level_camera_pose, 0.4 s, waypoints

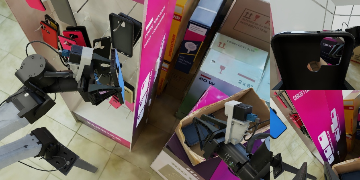R 173 509 159, -46 33 82, 87 36 34, 29. L -45 451 256, 99 -10 3, 2 -12 -99, 75. Camera 809, 0 90 44, 100 0 0
R543627290454533582587536534029 L489613314599490503502488401075

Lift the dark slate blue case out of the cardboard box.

R553633291488559580592538486022 L468613330584492553550473418060
